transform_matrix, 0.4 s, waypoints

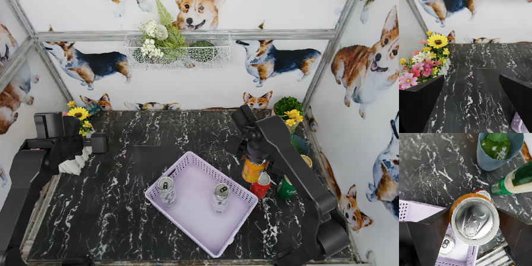R 297 -230 231, 29 -17 -94, -49 -87 0, 61. L 355 308 289, 77 0 -64, -1 -100 0, 86. Camera -114 -44 880, 63 -1 -77, -2 -100 -1
right matrix: 0.819 -0.494 0.292 0.297 -0.464 -0.870 -0.167 -0.230 0.337 0.001 -0.942 0.231; gripper: 0.061
left matrix: 0.636 -0.006 0.772 0.355 -0.006 -1.000 -0.003 0.308 0.772 -0.002 -0.636 0.289; gripper: 0.086

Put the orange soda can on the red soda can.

right matrix: 0.820 -0.493 0.292 0.298 -0.462 -0.870 -0.173 -0.274 0.339 0.007 -0.941 0.219; gripper: 0.020
left matrix: 0.636 -0.007 0.772 0.355 -0.006 -1.000 -0.003 0.308 0.772 -0.003 -0.636 0.289
